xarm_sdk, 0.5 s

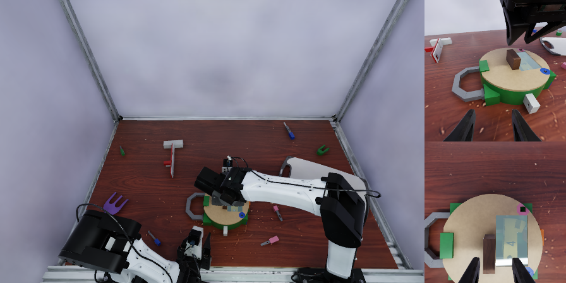R 246 12 115, 47 -3 -88, -4 -100 2, 33. L 122 98 79, 94 -25 -24, -26 -97 1, 43. Camera -155 47 862, 66 2 -75, 1 -100 -2
right.set_servo_cartesian([245.7, 12.2, 115.2, 178.8, -27.9, -1.6])
right.set_gripper_position(296)
left.set_servo_cartesian([121.6, 98.0, 78.8, 178.8, -76.0, -13.9])
left.set_gripper_position(386)

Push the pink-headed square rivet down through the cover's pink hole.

right.set_servo_cartesian([259.8, -58.4, 118.0, 169.3, -11.8, 8.8])
right.set_gripper_position(297)
left.set_servo_cartesian([121.7, 98.0, 78.9, 179.2, -76.1, -14.3])
left.set_gripper_position(385)
